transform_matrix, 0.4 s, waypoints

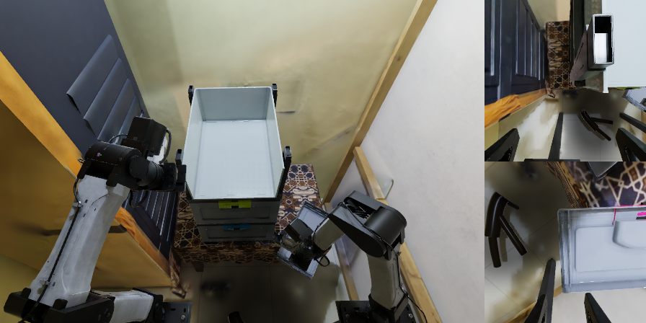R 206 -144 133, 10 9 -99, 83 -56 3, 38. L 277 267 558, 45 2 -89, 1 -100 -2, 95. Camera -94 55 1103, 62 1 -78, 0 -100 -1
right matrix: 0.549 0.830 0.100 0.206 0.825 -0.557 0.095 -0.144 0.134 0.030 -0.990 0.133; gripper: 0.038
left matrix: 0.892 0.006 0.452 0.277 -0.002 -1.000 0.018 0.267 0.452 -0.018 -0.892 0.558; gripper: 0.095

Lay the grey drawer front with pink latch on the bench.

right matrix: 0.557 0.830 0.034 0.194 0.827 -0.558 0.072 -0.151 0.079 -0.012 -0.997 0.125
left matrix: 0.892 0.007 0.452 0.277 -0.002 -1.000 0.019 0.267 0.453 -0.018 -0.892 0.558
